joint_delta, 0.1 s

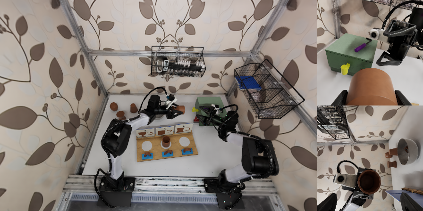R joints -6 89 36 50 -60 90, 379 -197 219, 58 82 -2, -6 2 -100, 82. L joints -30 110 74 21 50 2, 389 -65 228, 16 -97 -18, -97 -19 17, 57. Camera -124 55 898, 63 1 -77, 1 -100 -1

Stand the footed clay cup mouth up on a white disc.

R528539525577514553501 L484571557674508440494
